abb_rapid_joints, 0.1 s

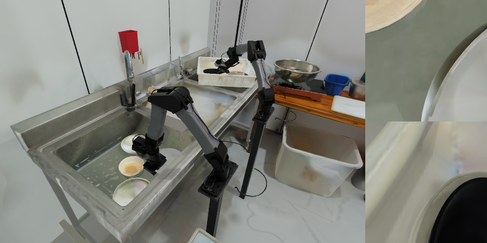R joints -41 133 114 -51 -43 -101, 469 -562 165, 63 36 -68, 75 -49 44, 5. L joints 11 129 53 -4 16 10, 336 337 -67, 19 -23 -95, -2 -97 23, 56. Camera -193 848 707, 48 -68 -55, -82 -58 0
T_ROB_R: MoveAbsJ [-40.8,133.1,113.7,-50.8,-43.1,-100.7], vmax, fine, tool0;
T_ROB_R: g_MoveTo 5.3;
T_ROB_L: MoveAbsJ [11.3,129.0,52.7,-4.4,15.8,9.9], vmax, fine, tool0;
T_ROB_L: g_MoveTo 55.7;

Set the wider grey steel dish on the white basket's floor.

T_ROB_R: MoveAbsJ [-40.5,132.5,112.4,-49.3,-43.9,-102.5], vmax, fine, tool0;
T_ROB_R: g_MoveTo 0.4;
T_ROB_L: MoveAbsJ [11.3,129.5,52.5,-3.7,15.7,9.6], vmax, fine, tool0;
T_ROB_L: g_MoveTo 55.8;
